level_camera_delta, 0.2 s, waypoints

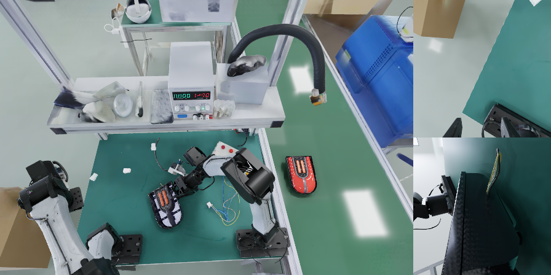R -125 896 275, -73 47 -50, 42 88 22, 38. L -459 762 197, -32 94 6, 86 27 44, 40. Camera 945, 1 85 53, 100 -1 0

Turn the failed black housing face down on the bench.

R500470500501500503462 L500499500501500500501
